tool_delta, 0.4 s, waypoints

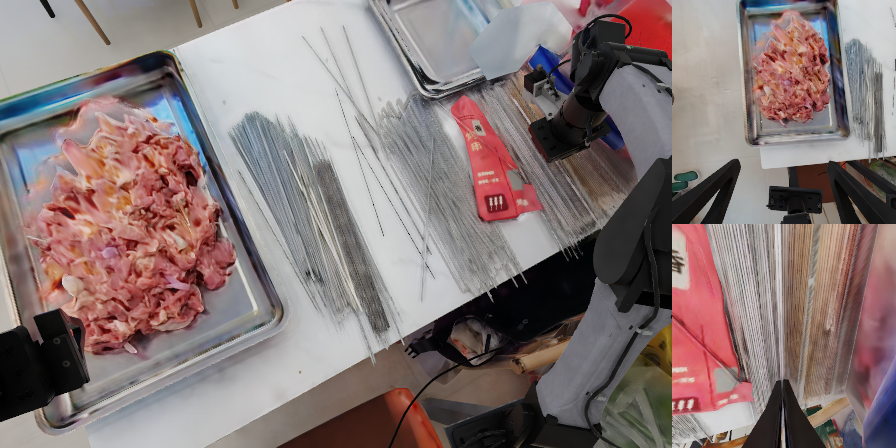R 377 700 376, 15 99 8, 91 -17 37, 3. L -291 445 31, -16 89 43, 94 0 34, 92. Camera 751, 1 94 33, 100 -1 0

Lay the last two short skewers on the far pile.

R513505524499506499497 L500500500500500500501
